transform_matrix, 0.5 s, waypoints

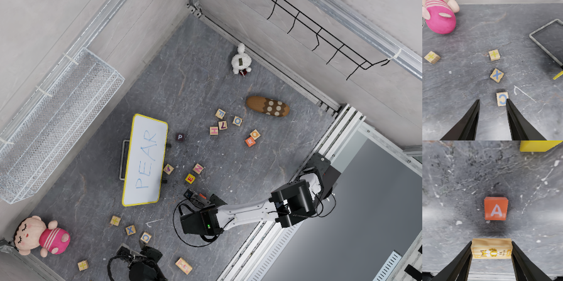R 220 5 34, 0 2 -100, 1 -100 -2, 59. L 349 261 81, 66 0 -76, 0 -100 0, 45. Camera 321 -123 1210, 5 -6 -100, -80 -60 0
right matrix: 1.000 0.012 0.003 0.220 0.012 -1.000 0.022 0.005 0.003 -0.022 -1.000 0.034; gripper: 0.059
left matrix: 0.756 -0.004 0.655 0.349 -0.003 -1.000 -0.003 0.261 0.655 0.000 -0.756 0.081; gripper: 0.045

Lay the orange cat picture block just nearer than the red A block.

right matrix: 1.000 0.002 -0.008 0.218 0.001 -1.000 -0.009 0.000 -0.008 0.009 -1.000 0.016; gripper: 0.055
left matrix: 0.756 -0.004 0.655 0.349 -0.002 -1.000 -0.003 0.261 0.655 0.001 -0.756 0.081; gripper: 0.044
